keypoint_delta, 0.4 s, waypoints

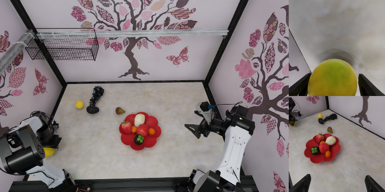R 224 613 367, -69 44 57, 64 2 77, 92. L -538 852 321, -18 97 -17, 98 18 -3, 76. Camera 888, 0 77 64, 100 0 0

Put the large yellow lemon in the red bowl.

R500500500497500496503500503 L497501497484497502515503499
